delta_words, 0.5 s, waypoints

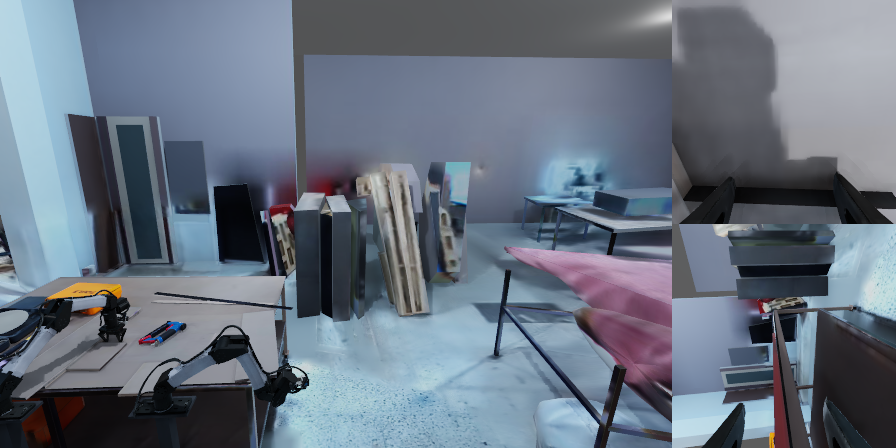R -233 1037 1260, 3 11 99, -3 99 -11, 54. L -1209 1027 1479, -4 100 1, 100 4 -1, 70. Camera 1041, 0 24 97, 100 0 0

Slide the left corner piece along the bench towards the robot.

R right 0 close 1 L right 16 up 2 near 58 tipnear 4 ccw 3 tipright 2 open 1
